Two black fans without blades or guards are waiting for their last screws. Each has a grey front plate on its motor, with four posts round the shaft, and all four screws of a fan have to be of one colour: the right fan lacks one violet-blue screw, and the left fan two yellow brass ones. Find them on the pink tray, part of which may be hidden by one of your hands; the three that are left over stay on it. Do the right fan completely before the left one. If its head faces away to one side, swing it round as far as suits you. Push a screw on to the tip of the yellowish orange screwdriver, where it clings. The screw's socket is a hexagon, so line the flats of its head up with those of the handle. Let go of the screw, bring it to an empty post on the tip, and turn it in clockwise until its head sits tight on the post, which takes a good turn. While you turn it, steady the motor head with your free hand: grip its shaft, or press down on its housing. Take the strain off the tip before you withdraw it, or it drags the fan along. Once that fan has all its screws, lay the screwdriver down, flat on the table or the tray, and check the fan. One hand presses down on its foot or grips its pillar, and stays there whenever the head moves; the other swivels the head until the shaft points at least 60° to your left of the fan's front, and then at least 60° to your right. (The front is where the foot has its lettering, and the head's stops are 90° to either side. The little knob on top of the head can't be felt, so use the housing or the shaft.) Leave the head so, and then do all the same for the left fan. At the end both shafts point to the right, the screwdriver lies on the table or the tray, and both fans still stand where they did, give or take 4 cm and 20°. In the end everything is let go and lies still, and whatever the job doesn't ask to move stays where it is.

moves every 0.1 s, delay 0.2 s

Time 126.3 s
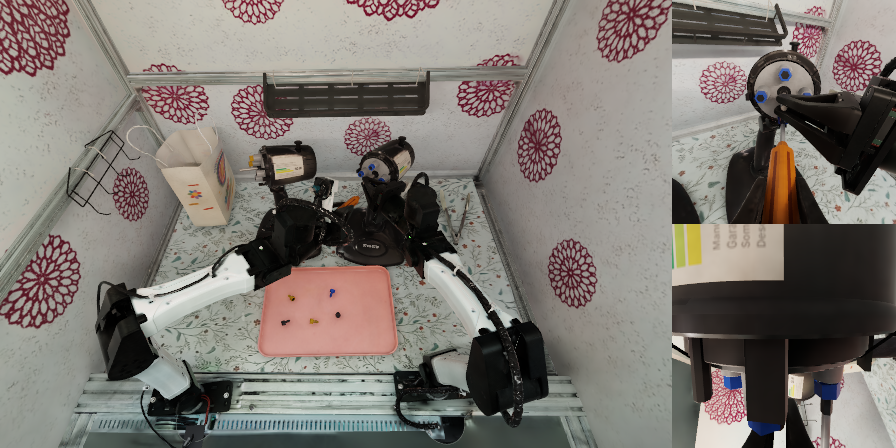C553 R516640391444504583484598485007 L507643373559521578581484443020

R500500500501500500494 L501502502491496488490
R502500501501501500494 L501502501500500500490
R502500501 L501501501516505520490
R502500501 L501500502528508536490
R502500501 L501500502536511547490
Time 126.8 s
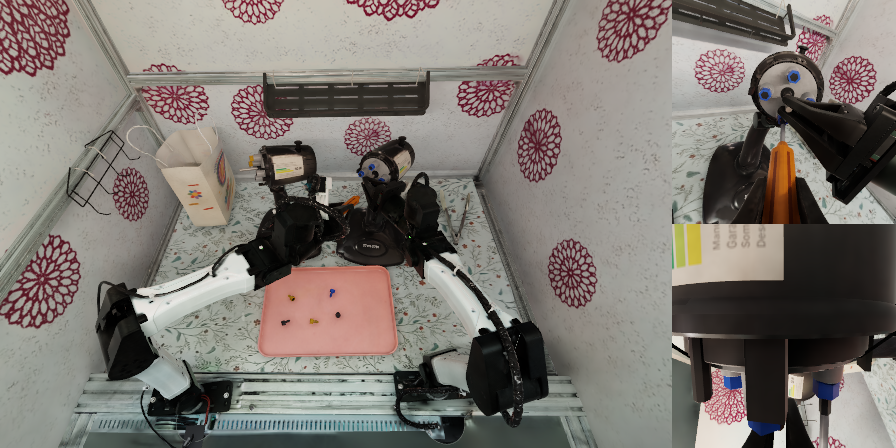C553 R516640391444504583484598485007 L507643373559521578580469448020

R502500501 L500500502540513552490
L500500502542513554490
L499500502543513556490
L500500502543513556490
L500500502544514557490
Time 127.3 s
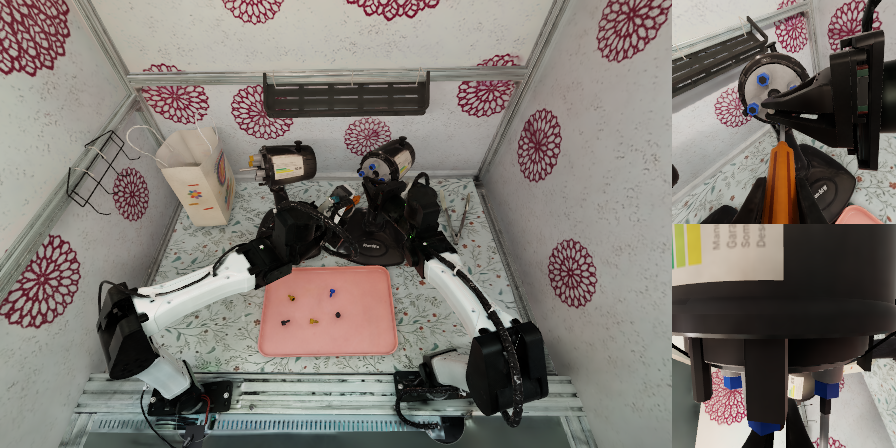C553 R516640391444504583484598485007 L507643373559521578569536438020

L500499502544514557490
L499499501544514557490
L500499501541513554490
L500499501539512550490
L500499501532510542490
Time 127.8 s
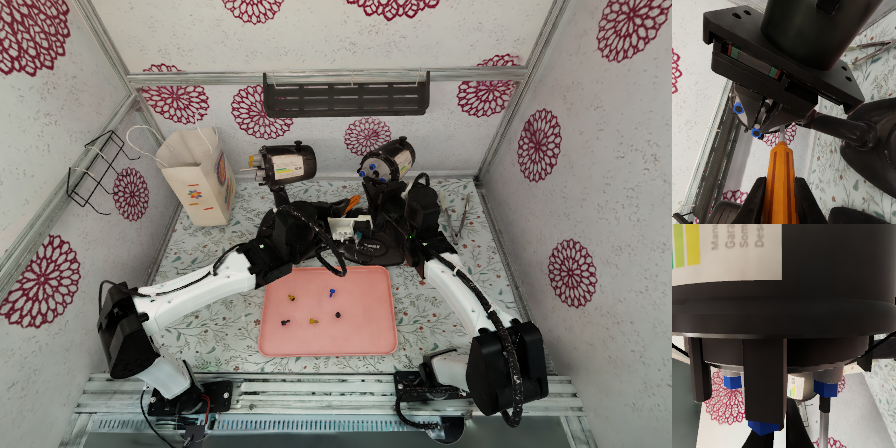C553 R516640392444503583483597485007 L507643374559521578513593465020

L500499500527508535490
L500499500520506526490
L500499500515504519490
L500499500510502512490
L500500500506501508490
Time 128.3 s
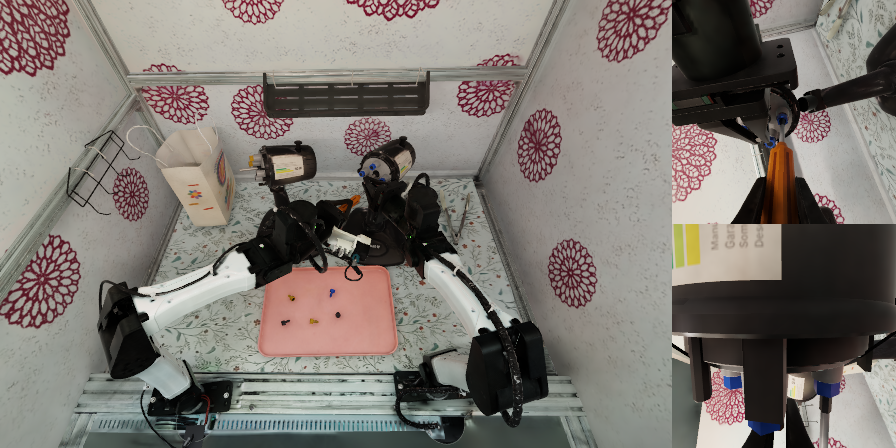C553 R516640392444503583483597485007 L506643374559521578466594501020

L500499500504501505490
L500499500504500504490
L500499500503500503490
L500500500503500503490
hold
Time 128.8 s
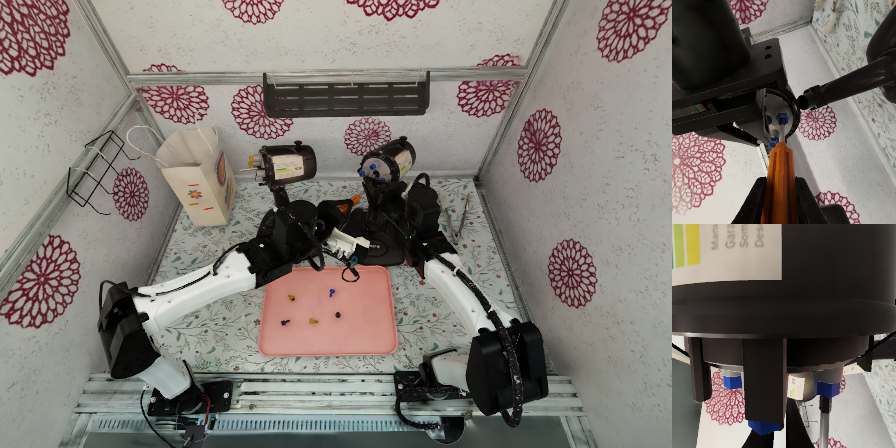C553 R516640392444503583483597485007 L507643374559521578462592504020

hold
hold
hold
L502501500489496486490
L504502500478492472490
